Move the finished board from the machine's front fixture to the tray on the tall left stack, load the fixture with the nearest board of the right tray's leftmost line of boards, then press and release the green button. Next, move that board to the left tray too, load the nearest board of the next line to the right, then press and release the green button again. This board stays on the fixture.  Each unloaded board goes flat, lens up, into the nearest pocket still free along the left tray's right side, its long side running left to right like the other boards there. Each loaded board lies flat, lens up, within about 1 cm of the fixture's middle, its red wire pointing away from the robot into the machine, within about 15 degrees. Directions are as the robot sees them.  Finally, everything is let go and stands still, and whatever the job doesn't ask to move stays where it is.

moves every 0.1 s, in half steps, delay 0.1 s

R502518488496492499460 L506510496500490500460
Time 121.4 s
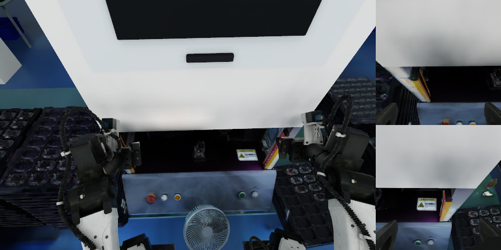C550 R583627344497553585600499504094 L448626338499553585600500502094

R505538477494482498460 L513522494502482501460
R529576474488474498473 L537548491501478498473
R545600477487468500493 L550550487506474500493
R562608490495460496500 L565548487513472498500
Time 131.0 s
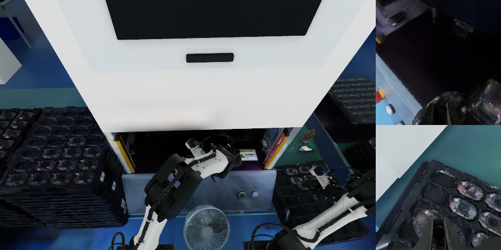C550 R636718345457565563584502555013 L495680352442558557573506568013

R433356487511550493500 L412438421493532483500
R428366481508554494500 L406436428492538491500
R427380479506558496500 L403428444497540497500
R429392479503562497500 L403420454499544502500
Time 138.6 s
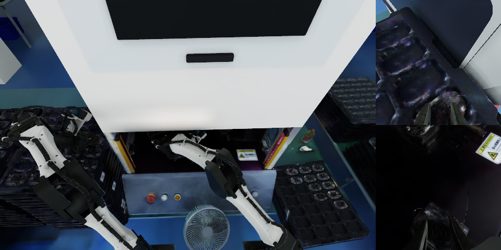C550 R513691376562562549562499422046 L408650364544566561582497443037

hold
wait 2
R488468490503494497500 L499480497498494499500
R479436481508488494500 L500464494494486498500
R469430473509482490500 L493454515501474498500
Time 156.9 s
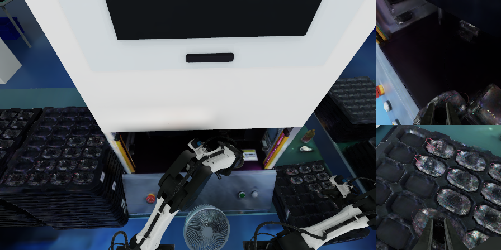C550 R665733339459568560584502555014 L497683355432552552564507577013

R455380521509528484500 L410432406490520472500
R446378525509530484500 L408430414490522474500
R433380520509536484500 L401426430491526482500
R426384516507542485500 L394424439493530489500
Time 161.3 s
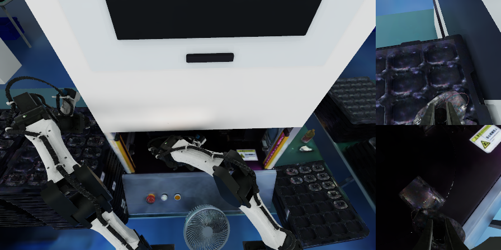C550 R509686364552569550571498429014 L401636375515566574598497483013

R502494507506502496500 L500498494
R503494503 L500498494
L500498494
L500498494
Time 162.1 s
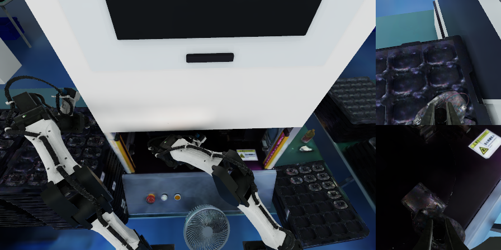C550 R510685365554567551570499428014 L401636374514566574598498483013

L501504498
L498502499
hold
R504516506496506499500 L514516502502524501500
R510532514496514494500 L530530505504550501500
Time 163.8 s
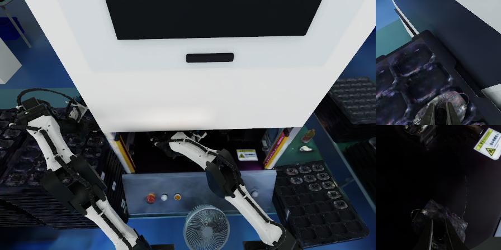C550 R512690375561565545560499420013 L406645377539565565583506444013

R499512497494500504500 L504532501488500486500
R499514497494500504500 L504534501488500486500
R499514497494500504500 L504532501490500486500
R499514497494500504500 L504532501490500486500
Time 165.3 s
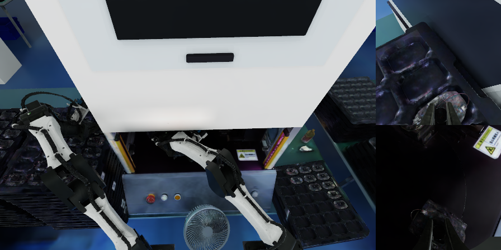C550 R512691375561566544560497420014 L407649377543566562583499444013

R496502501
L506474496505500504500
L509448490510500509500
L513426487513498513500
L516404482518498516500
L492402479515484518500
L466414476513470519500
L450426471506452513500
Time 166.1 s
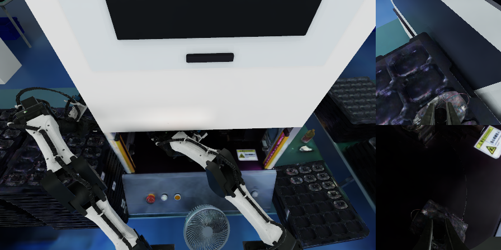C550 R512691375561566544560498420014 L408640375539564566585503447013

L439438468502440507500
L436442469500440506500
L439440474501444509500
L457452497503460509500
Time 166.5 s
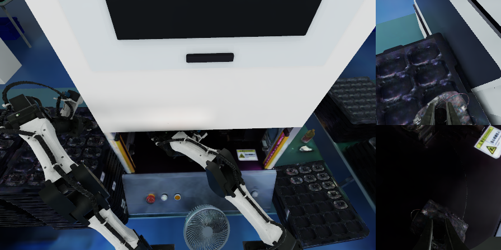C550 R512691375561566544560498420014 L404634371524565572595499469013

L472466514503472509500
R498500499500500500490 L488490519501490509500
R500500500500500500504 L496506520502502507500
L498510520501506509500
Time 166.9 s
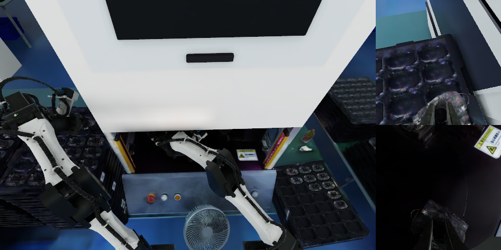C550 R512691375561566544560498420014 L403632371521566572597496476013

L494516519502506507500
L492516518500506506500
L493514515502506507500
L494506513504506508500
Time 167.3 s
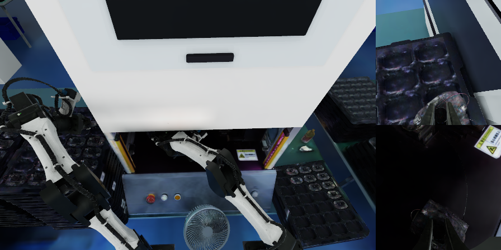C550 R512691375561566544560498420014 L403636373523567571597493475013

R500500500500500500490 L496498511503506509500
R500500500500500500504 L495496509505504510500
L495496509503504509500
L495496509503504509500
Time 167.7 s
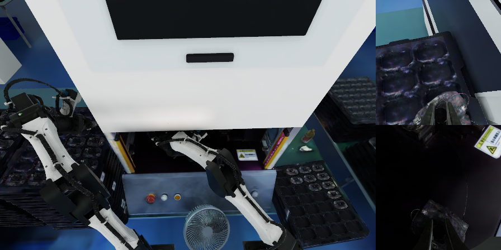C550 R512691375561566544560498420014 L403636373523567571597493475013

L495496509503504509500
L493496508504504508500
R500500500500500500490 L494496506504502508500
R500500500500500500504 L492496504503500505500
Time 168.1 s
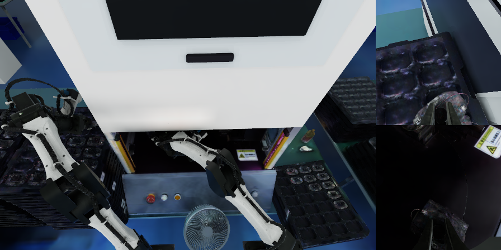C550 R512691375561566544560498420014 L403636374523567571596495473013

L494496504
L495496503
L495496503
L495498503
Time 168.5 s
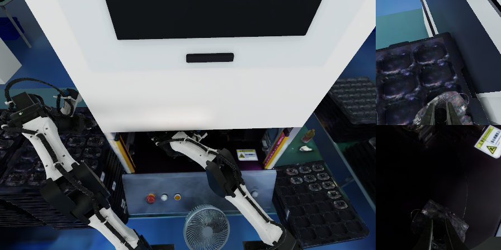C550 R512691375561566544560498420014 L403636374523567571596496472013

L496498501
R500500500500500500490
R500500500500500500504
L511520504500516500500
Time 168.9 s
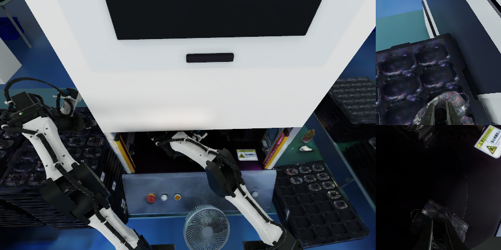C550 R512691375561566544560498420013 L403636374523566571596497472013

L527540509499534496500
L535552509499544496500
L547556503499548491500
L551544493499542489500
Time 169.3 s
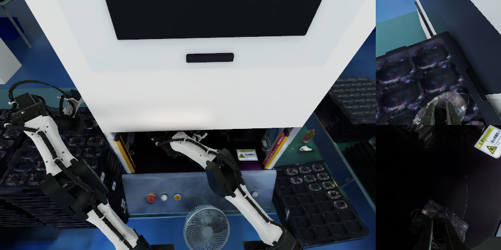C550 R512691375561566544560498420014 L403643377531567568591501458013

L548526488501534490500
L540518488499526489500
L533518488498518487500
L526520491494512486500
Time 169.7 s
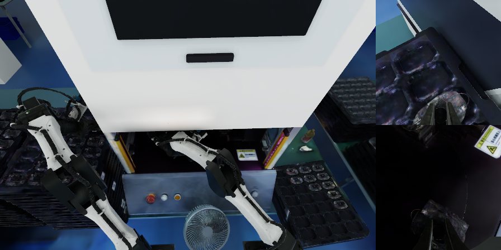C550 R512691375561566544560498420014 L405646378538566565584504447013

L524522491492508485500
L520520492492506485500
L520516492494504486500
L518510491494502487500
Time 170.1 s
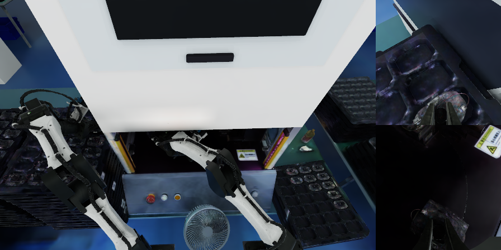C550 R512691375561566544560498420014 L405648378539566564583504445013

L516508490493502489500
L516508490494502487500
L518508491495502488500
L518508491494502487500
L518508489494502487500
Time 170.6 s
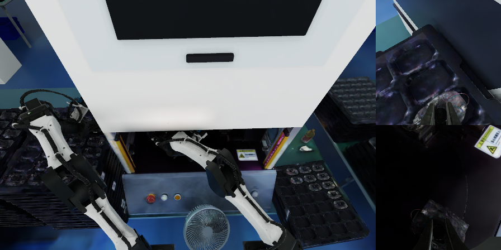C550 R512691375561566544560498420014 L405648378539566564583504445013

L518510489494502487500
R500500500500500500490 L518508491494502487500
R500500500500500500504 L515508492495502490500
L513508494496502492500
L508504496
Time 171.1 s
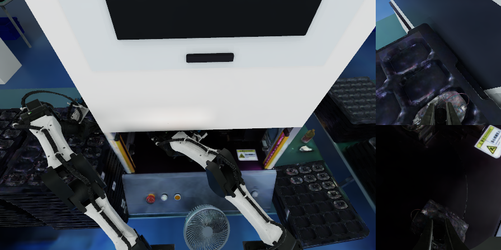C550 R512691375561566544560498420014 L407649377542566562583499444013

L505502497
hold
hold
hold
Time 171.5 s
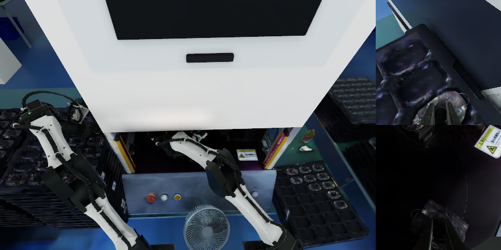C550 R512691375561566544560498420014 L407649377543566562583499444013

hold
hold
hold
hold
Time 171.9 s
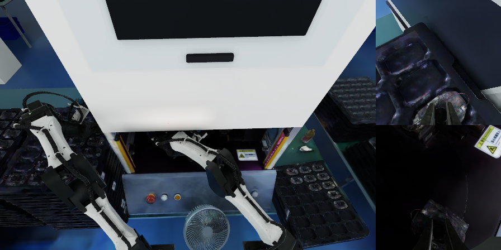C550 R512691375561566544560498420014 L407650377543566561583498444013

hold
R500500500500500500533 L498498499500500500526
R500500500500500500533 L498498499500500500526
R502498501501500498520 L498498499500498500516
R508492501502500492500
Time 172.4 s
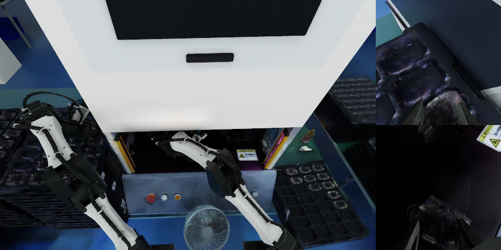C550 R510693375558570542559500419045 L407650377543566561583498444038

R512488502503500490500
R512488502503498490500
R505464491505492483500 L496480501500494500500
R498440480507486477500 L494464500498490499500
R488428471508480475500 L500436515509486499500
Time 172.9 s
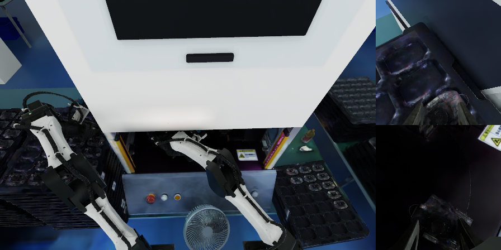C550 R511692375559568544560499420045 L408649377543566562583497445038

R476422465509476480500 L505414529519484500500
R468430469515474486500 L506422489524488497500
R471438474520476492500 L500414448533492502500
R472450470528474492500 L500420389524490504510
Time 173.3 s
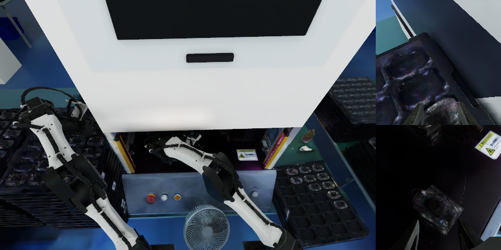C550 R506688369560561552569494428045 L411644376544562565585493448038

R465460466535472495500 L492424355517484505510
R455476431547462492500 L499442346512482508506
R441484401555452492500 L517462348506484506500
R447500370549446497460 L543482367503490503500
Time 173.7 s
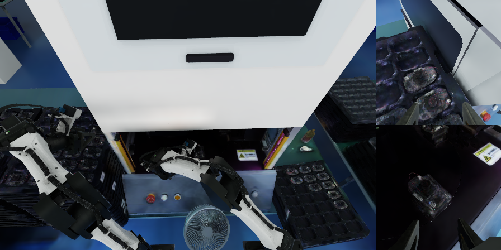C550 R503690356555548569581492442045 L409636352536559573591496458048

R453510357541446505460 L557492382501494503500
R500514376502470521476 L559500420
R539514397464492533500 L554502448505502504500
R570500445441518546500 L533498475505502504500
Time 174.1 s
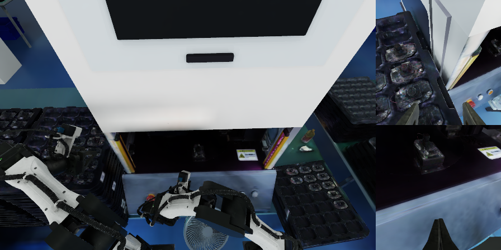C550 R503696332537544582592490463000 L418637338534559573592496461048

R586496475429532551500 L515494486505502504500
R599502498434532550500 L502488494506500506500
R612510504440528548500 L500488494504500506500
R619532483472508529500 L500490494504500506500
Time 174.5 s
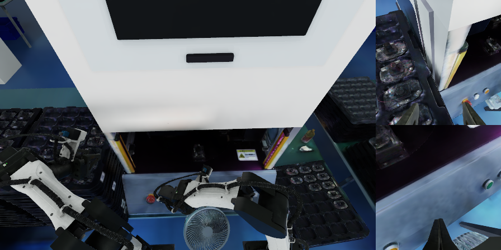C550 R522694332538574555584497446000 L420638337535558573591495460048

R613548469500490513500 L500488494504500506500
R603574449492484518500 L500488494505498504500
R587582450479490533500 L500490494
R581582478488496532500 L501494496
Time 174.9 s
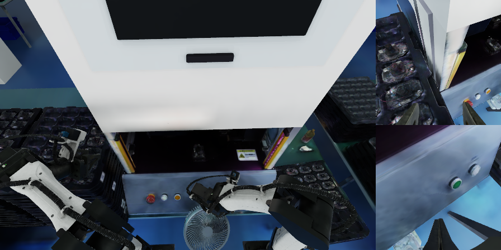C550 R547705323536581547584493447000 L420636336534558575592498460048

R583588495502498520500
R556584508510492507500
R529572522515492505500
R494550540518492510500
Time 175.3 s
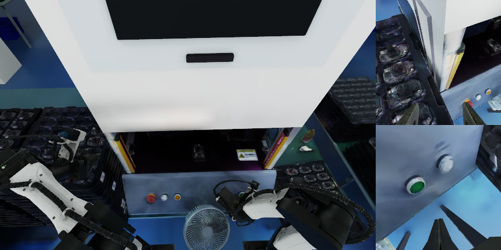C550 R563719318537583541583490445000 L420636336534557575592498460048

R482534544520494511500
R479514539520496511500
R485502529516498509500
R491494520513498506500
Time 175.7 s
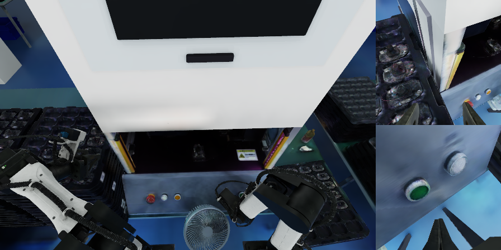C550 R561724322533583545585495447000 L420636336534557575592498460048

R498494514510500503500
R501494509508500502500
R501494509508500502500
R503496505506500502500
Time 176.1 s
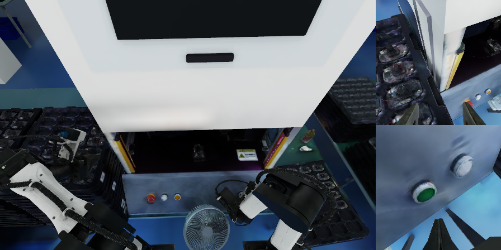C550 R561724323532582547585497447000 L420636336534557575592498460048

R501496504
R499496504
R499496504
R499496502
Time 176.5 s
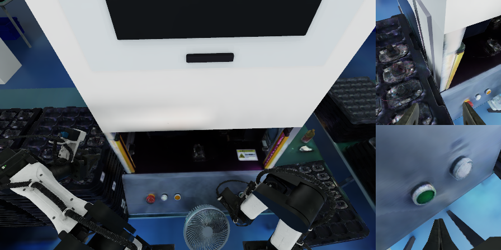C550 R561724324532582548585498447000 L420636336534557575592498460048

hold
hold
hold
hold
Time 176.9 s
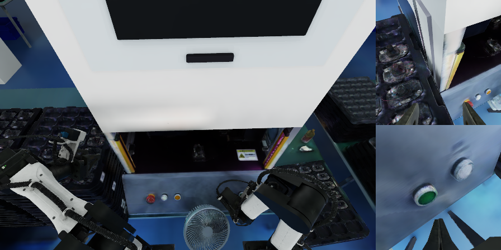C550 R561723324532581549585499447000 L420636336534557575592498460048

hold
R491508520501498503500
R482516543503498505500
R487522546
R488524543499498502500
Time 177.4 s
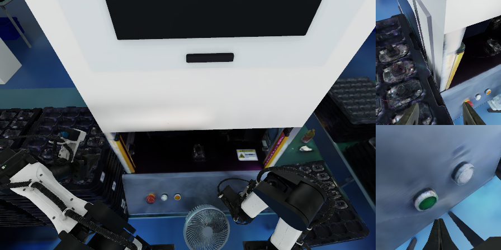C550 R562725327533581549584499446000 L420636336534557575592498460048

R490522532
R491524527497496501500
R489520520
R485514514
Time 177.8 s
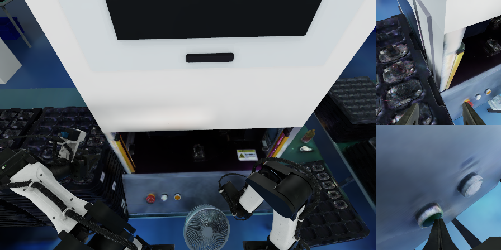C550 R563727330534581548584497446000 L420636336534557575592498460048

R481510513501496504500
R481508515500498506500
R481508515500498506500
R481508515500498506500
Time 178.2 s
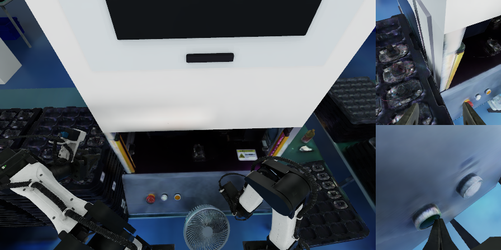C550 R563727330535581548584496446000 L420636336534557575592498460048

R481506513500498506500
R484504512502498507500
R484504512502498507500
R484504512502498507500
R484504512502500507500
R484504512502500507500
R484504512502500507500
R483502513504500508500
R483502513504500508500
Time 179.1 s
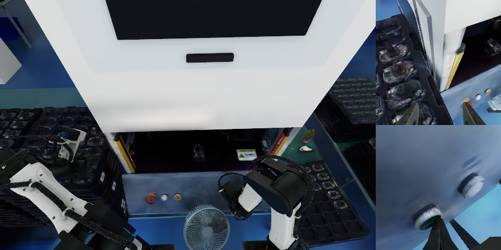C550 R563728330535581547584495447000 L420636336534557575592498460048

R483502513504500508500
R493488489501500504500
R502476467499500502500
R506454456499500502530
R510438449499502502530
R516446449496504501520
R528466446491504495500
